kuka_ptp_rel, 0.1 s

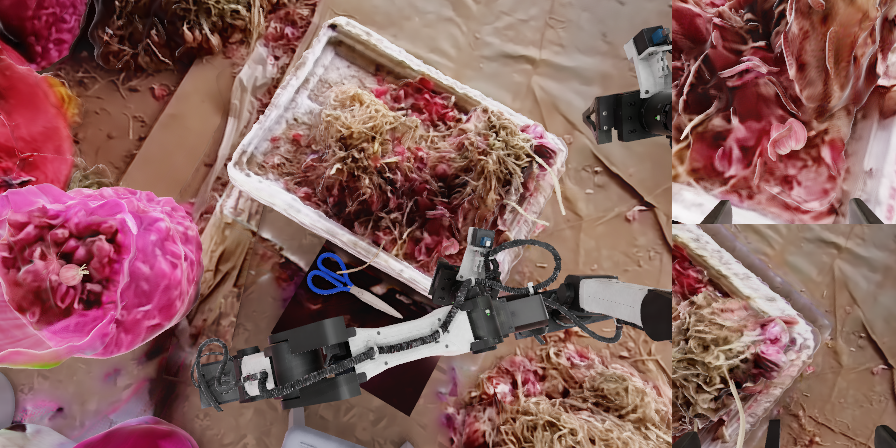R joints -12 77 99 -84 -5 -10, 275 -353 647, 46 0 -89, -1 -100 0, 94. L joints -89 111 86 -50 -37 -61, 112 -101 454, 61 -19 -77, -36 -93 -6, 63. Camera 16 151 1391, 23 -5 -97, -20 -98 1

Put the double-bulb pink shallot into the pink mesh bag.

L: PTP_REL {A1 0.71, A2 1.42, A3 -0.74, A4 2.48, A5 0.11, A6 0.13}
L: GRIP(63.6)
